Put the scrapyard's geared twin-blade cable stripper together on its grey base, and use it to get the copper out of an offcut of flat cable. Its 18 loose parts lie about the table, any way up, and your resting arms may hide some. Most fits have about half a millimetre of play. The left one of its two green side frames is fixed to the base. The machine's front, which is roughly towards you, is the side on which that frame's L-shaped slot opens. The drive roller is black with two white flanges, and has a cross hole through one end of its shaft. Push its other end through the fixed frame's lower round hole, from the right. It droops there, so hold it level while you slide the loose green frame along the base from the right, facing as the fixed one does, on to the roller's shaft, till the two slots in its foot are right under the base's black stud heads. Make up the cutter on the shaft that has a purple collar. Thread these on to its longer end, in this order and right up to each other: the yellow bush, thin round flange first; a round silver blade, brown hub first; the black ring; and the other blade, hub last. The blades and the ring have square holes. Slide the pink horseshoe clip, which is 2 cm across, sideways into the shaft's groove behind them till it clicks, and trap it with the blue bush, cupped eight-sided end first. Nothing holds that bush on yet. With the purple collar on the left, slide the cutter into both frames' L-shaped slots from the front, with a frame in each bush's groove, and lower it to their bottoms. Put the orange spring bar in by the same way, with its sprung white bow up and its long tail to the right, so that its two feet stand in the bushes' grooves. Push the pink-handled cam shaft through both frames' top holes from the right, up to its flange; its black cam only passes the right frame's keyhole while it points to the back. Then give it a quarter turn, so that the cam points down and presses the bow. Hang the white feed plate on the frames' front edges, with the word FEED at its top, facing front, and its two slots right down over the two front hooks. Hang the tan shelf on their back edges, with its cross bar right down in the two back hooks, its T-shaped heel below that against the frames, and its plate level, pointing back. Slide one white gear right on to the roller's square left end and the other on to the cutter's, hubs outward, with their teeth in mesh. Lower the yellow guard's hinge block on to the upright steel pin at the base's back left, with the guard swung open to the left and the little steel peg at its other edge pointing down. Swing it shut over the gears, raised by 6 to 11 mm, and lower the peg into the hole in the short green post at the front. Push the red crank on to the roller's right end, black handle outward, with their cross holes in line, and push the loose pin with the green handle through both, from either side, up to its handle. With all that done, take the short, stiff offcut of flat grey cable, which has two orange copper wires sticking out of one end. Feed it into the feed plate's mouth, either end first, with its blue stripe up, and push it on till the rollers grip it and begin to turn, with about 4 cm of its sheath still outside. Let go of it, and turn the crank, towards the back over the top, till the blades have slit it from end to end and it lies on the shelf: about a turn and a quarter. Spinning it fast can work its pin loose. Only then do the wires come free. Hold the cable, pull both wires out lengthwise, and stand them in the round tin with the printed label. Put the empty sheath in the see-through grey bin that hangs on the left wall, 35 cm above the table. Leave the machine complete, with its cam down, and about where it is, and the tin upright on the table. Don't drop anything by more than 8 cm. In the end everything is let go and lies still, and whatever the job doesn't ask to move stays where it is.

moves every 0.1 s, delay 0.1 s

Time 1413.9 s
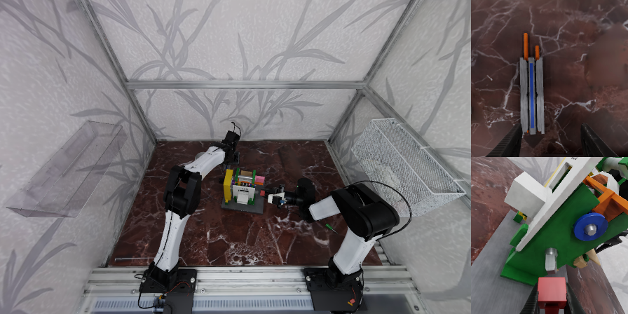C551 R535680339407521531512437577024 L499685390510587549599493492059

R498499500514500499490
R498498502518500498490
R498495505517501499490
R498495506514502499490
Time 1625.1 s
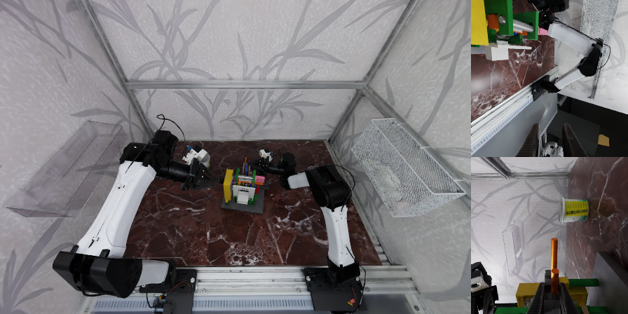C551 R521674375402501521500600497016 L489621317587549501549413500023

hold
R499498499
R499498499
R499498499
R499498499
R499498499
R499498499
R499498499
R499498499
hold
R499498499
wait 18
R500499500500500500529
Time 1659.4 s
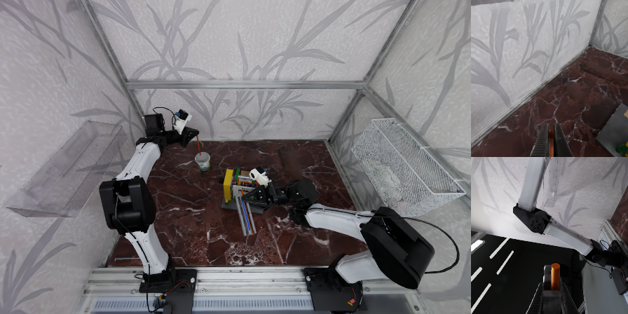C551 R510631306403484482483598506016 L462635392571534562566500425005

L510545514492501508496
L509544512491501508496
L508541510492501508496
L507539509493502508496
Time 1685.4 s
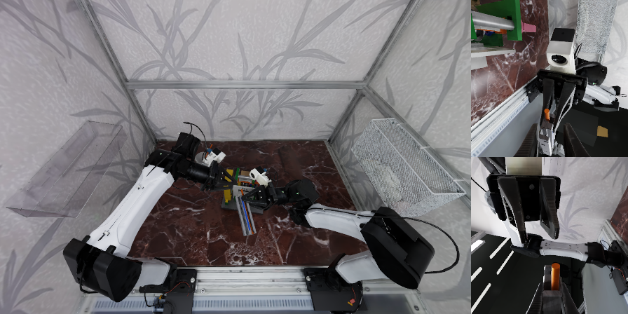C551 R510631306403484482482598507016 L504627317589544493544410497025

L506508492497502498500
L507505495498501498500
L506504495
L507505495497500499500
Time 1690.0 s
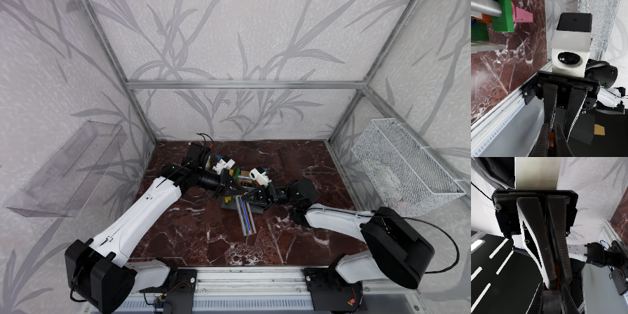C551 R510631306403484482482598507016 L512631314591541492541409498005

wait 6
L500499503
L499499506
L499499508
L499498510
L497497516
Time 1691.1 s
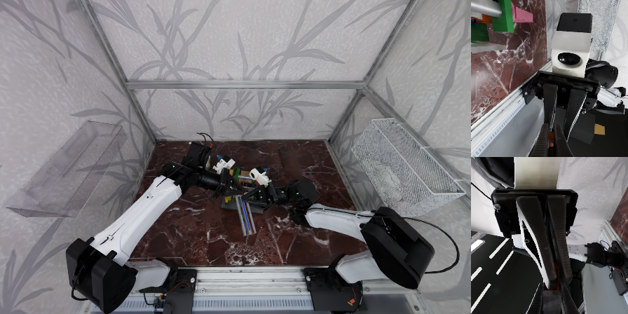C551 R510631306403484483482598507016 L512631315590542491542409498005

L495496521
L494496523
L494496523
L494496521
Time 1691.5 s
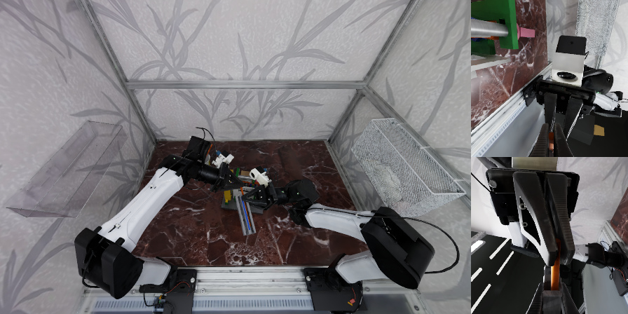C551 R510631306403484483482598507016 L510630321590542492542409498005

L494496521
L494496521
L494496521
L493495521
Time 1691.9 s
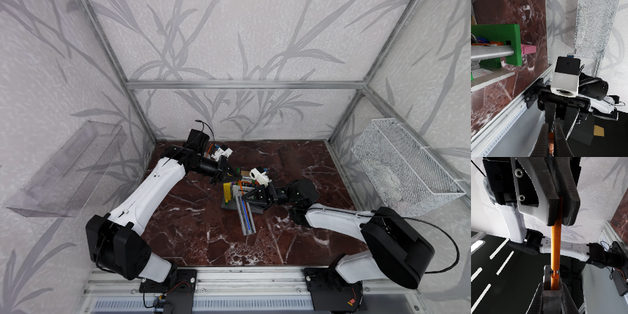C551 R510631306403483483482598507016 L509629329590542492542409498005

L493495522
L492495522
L492495522
L492495521
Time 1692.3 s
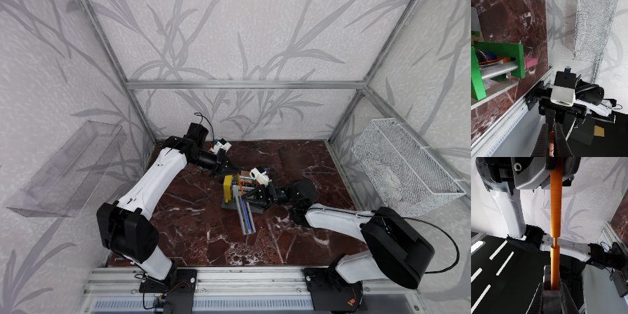C551 R510631306403484482482598507016 L507627336590542493542409496005

L492496520
L494498517497501499496
L494499516496501499496
L493499517496501498496
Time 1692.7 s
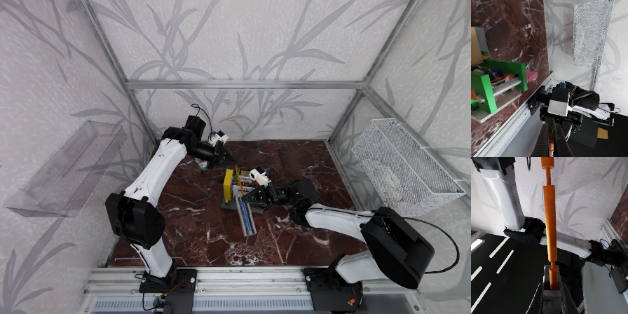C551 R510631306403484481483598506016 L505626343590543494542410493005

L492499519496501498496
L489499520502500497496
L487498520507500497496
L485497518512500496496
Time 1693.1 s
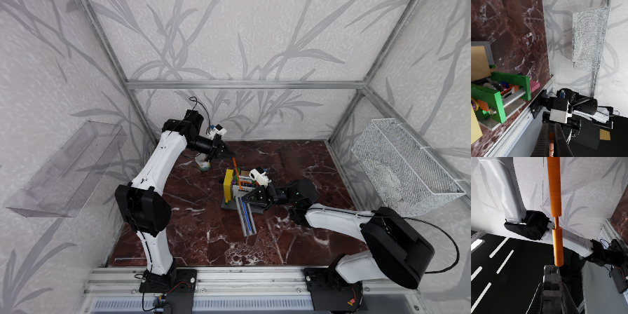C551 R510631306403484481483598506016 L503625349590542497542410490005

L485495521516501496496
L485495523519501496496
L485494524520501497496
L485493524521501497496
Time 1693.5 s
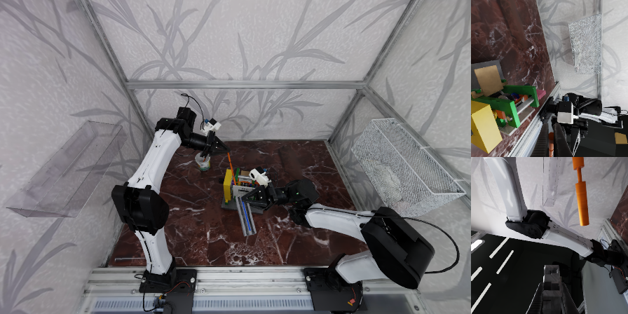C551 R510631306403484482483598506016 L497623356591541506541413471005

L485493524522501497496
L483494524522500498496
L482494524522500499496
L481497523522500500496
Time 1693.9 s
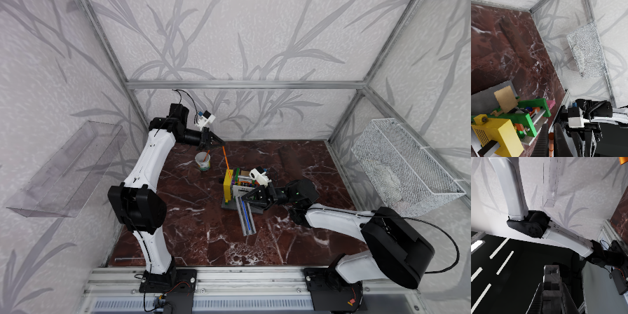C551 R510631306403484482483598506016 L492621362591539515541420455005

L481499523522500501496
L481503524522500503496
L480506525522499504496
L478512528521498506496
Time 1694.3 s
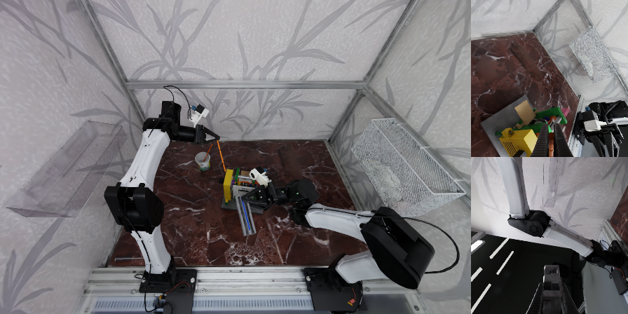C551 R510631306403484482483598506016 L487619368590536524543433439005

L476518530521497507496
L475520532521496509496
L474523533520495510496
L473523533520495510496
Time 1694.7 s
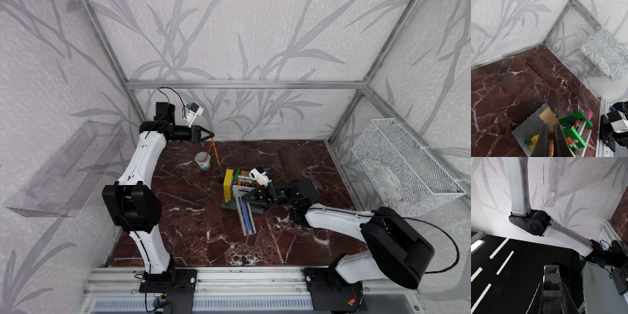C551 R510631306403484482483598506016 L479623376586536536550453428005

L472525533520495511496
L470526533519495511496
L470526532519495512496
L477521525513496509496
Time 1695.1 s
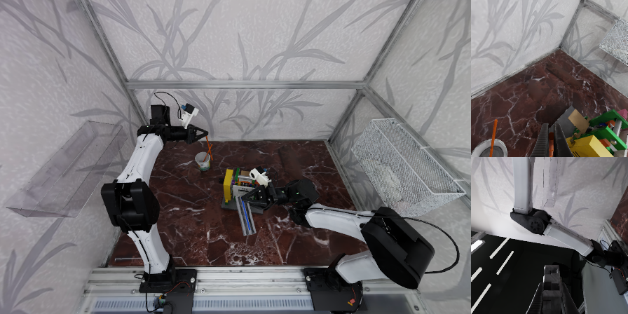C551 R510631306403484482483598506016 L471628384580537547557472423005

L479519522512496508496
L481517520511496508496
L480519519510496508496
L482517516507496506496
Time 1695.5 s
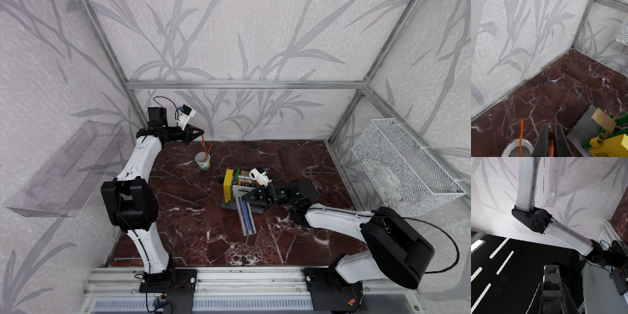C551 R510631306403484482482598507016 L467630387577536552561484422005

L484517514506497505496
L486517513505497504496
L487517512504497504496
L487517512503497504496
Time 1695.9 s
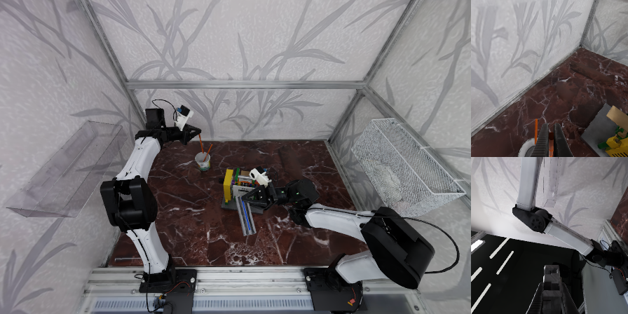C551 R510631306403484482482598507016 L464631390574536557563493422005

L487516511503497504496
L487517511503497504496
L488517510502498503496
L490516508
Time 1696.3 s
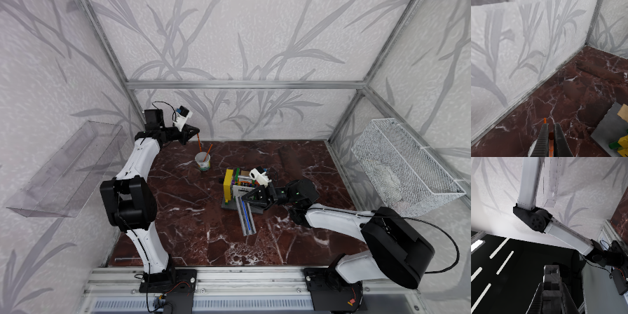C551 R510631306403484482482598507016 L462632392572536559564499423005

L492515507
L494514506
L494514505
L494514505
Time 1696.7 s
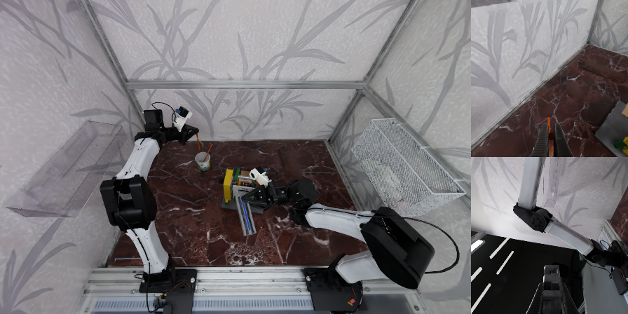C551 R510631306403484482482598507016 L461632392572535560564501423005

L495514505
L494514505
L494514505
L494514505
L495514505
L495514505
L495513504
L496510503
L496509502
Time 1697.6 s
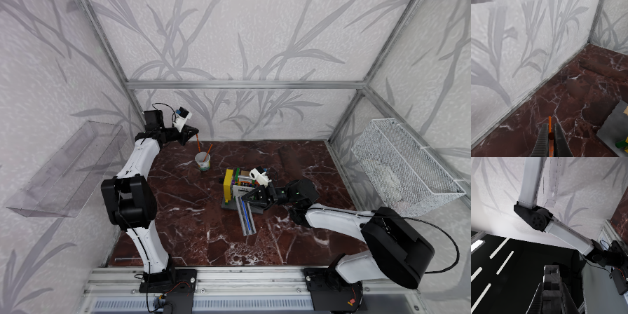C551 R510631306403484482482598507016 L461634393572536560564500423005

L496509502
L497509502
L497508502
L497508502
L497508502
L497509502
L497509502
L497508502
L497507502
L497507502
L498507502
L498507502
L498507502
L498507502
L498507502
L498506502
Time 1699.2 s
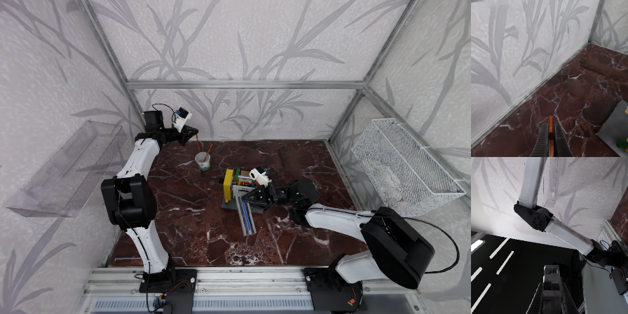C551 R510631306403484482482598507016 L460635393571536560564500423005

L498504501
hold
hold
hold
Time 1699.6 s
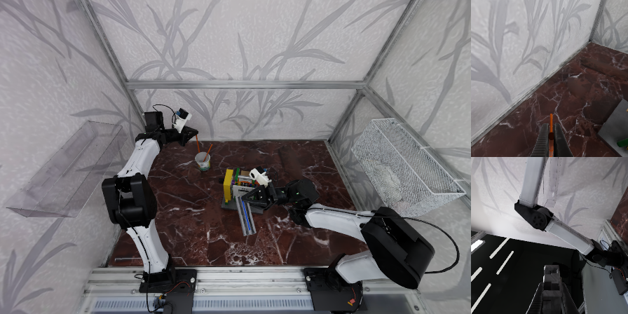C551 R510631306403484482482598507016 L460636393571537560565499424005

hold
L504508499499502501496
L508516498498505502496
L511524497497508503496
L515530496496510504496
L517528494496511504496
L518521494497512503496
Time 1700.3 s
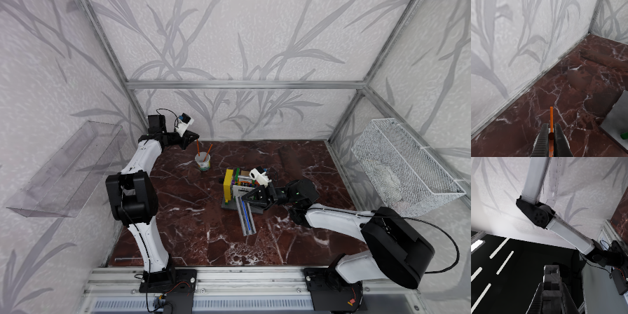C551 R510631306403484482482598507016 L461648393572543554560498420005

L518513495499511503496
L517510496499510503496
L516512496499509504496
L515513497498508504496
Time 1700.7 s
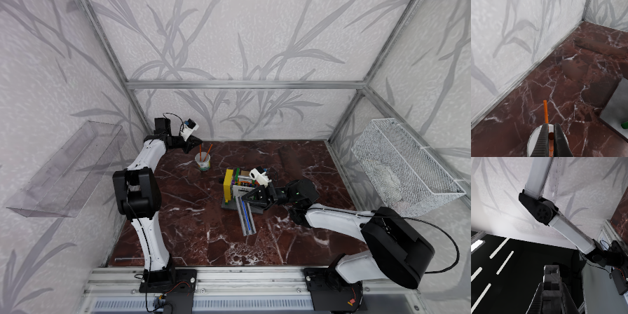C551 R510631306403484482482598507016 L464654393574547547554499416005

L515515498497507504496
L513516499497506505496
L512517499497506506496
L512516499497506505496
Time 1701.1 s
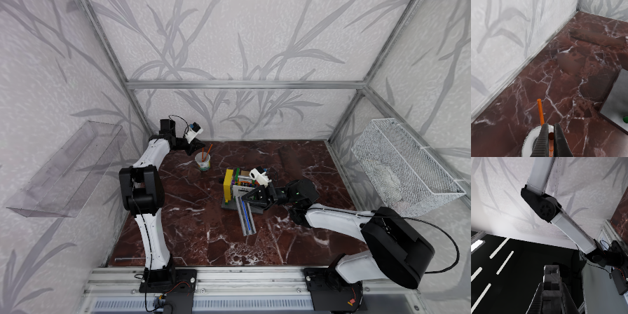C551 R510631306403484482482598507016 L466660394574551543550500413005

L510510498497505504496
L509508498497504503496
L508506498498504503496
L508505498498503503496
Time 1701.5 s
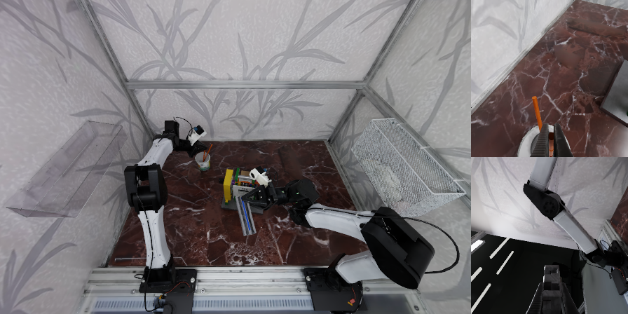C551 R510631306403484482482598507016 L467664394574555539547500412005

L509505498498503503496
L509505498498503502496
L508502498498503501496
L508503498498503501496
